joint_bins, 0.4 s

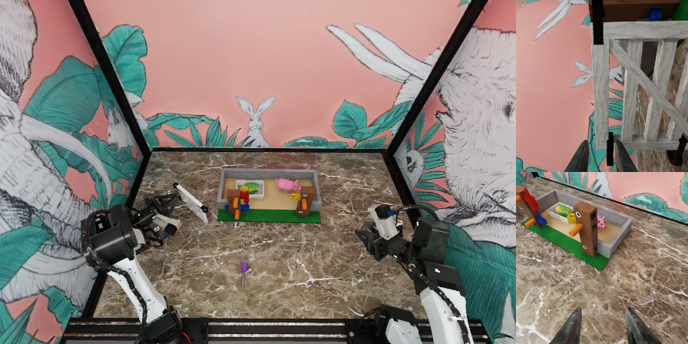R joints -13 40 35 -34 -38 -27, 245 -257 192, 73 45 -51, 52 -85 0, 42. L joints 28 119 41 78 79 90, 397 356 121, 68 -73 0, 0 0 -100, 25. Camera -106 61 884, 64 0 -77, 1 -100 1

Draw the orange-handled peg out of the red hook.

128 128 128 128 128 128 120 127 128 128 129 126 127 68
